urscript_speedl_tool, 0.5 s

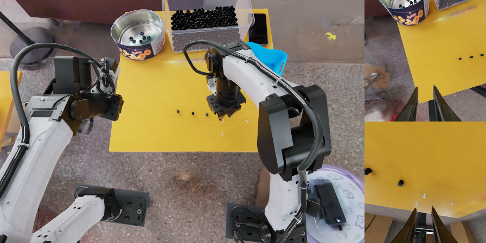R 111 667 251, 8 97 -23, 93 1 37, 25. L -213 564 260, 14 87 47, 96 0 -29, 26. Camera 713, -4 94 33, 100 4 0

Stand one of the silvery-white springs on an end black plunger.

speedl(in_tool([-0.001, 0.000, -0.001, 0.00, 0.00, 0.00]), a=5) # right
rq_move(183) # right
speedl(in_tool([-0.002, 0.000, 0.000, 0.00, 0.00, 0.00]), a=5) # left
rq_move(184) # left
